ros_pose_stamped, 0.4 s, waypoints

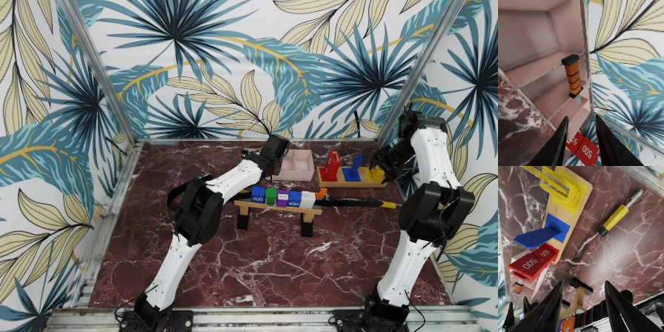R 409 -394 179, 12 10 -99, -86 -48 -16, 54. L 536 -62 124, 74 -26 -62, 60 -16 78, 37. Camera -116 55 865, 63 -1 -77, -1 -100 1
right_pose: {position: {x: 0.4090, y: -0.3943, z: 0.1792}, orientation: {x: -0.859, y: 0.505, z: -0.026, w: 0.076}}
right_gripper: {position: 0.0539}
left_pose: {position: {x: 0.5355, y: -0.0623, z: 0.1241}, orientation: {x: 0.721, y: 0.538, z: 0.243, w: 0.363}}
left_gripper: {position: 0.0370}

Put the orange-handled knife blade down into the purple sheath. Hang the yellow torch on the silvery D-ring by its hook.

right_pose: {position: {x: 0.4154, y: -0.3957, z: 0.1812}, orientation: {x: -0.855, y: 0.511, z: -0.040, w: 0.077}}
right_gripper: {position: 0.0525}
left_pose: {position: {x: 0.5405, y: -0.0448, z: 0.1194}, orientation: {x: 0.715, y: 0.551, z: 0.272, w: 0.333}}
left_gripper: {position: 0.0372}
